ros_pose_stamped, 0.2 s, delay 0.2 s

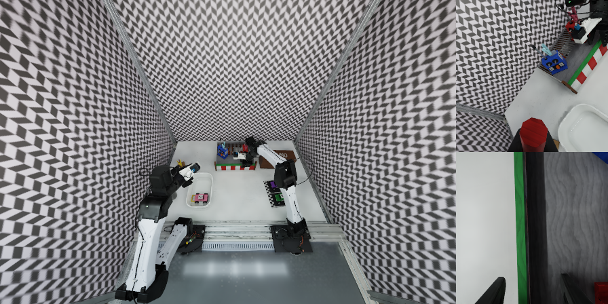R 437 -37 81, 1 47 -88, 100 0 1, 48. L 232 248 358, 87 -32 -37, -49 -58 -65, 14. Camera -112 59 896, 63 1 -77, 0 -100 -1
right_pose: {position: {x: 0.4374, y: -0.0373, z: 0.0813}, orientation: {x: -0.685, y: -0.688, z: -0.173, w: 0.168}}
right_gripper: {position: 0.0483}
left_pose: {position: {x: 0.2316, y: 0.2476, z: 0.3579}, orientation: {x: -0.701, y: 0.442, z: -0.548, w: 0.115}}
left_gripper: {position: 0.0142}

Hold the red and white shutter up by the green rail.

right_pose: {position: {x: 0.4324, y: -0.0389, z: 0.0800}, orientation: {x: -0.687, y: -0.687, z: -0.166, w: 0.170}}
right_gripper: {position: 0.0469}
left_pose: {position: {x: 0.2247, y: 0.1963, z: 0.3598}, orientation: {x: -0.605, y: 0.554, z: -0.553, w: 0.147}}
left_gripper: {position: 0.0000}
